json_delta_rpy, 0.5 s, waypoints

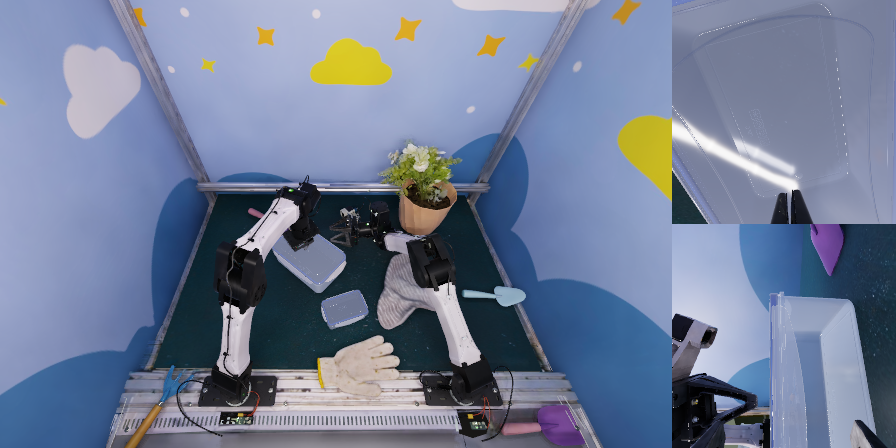R 487 47 78, -12 99 -6, 1 -6 -100, 68. L 399 143 120, 8 -3 -100, 57 -82 7, 0. Camera -124 52 876, 64 -1 -77, 0 -100 1

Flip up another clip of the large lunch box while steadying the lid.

{"right": {"position": {"x": 0.8, "y": 0.5, "z": 4.6}, "rotation": {"roll": 0.1, "pitch": -0.9, "yaw": -0.4}, "grip": 0.74}, "left": {"position": {"x": -0.1, "y": -0.4, "z": -0.8}, "rotation": {"roll": -0.5, "pitch": 0.1, "yaw": 0.1}}}
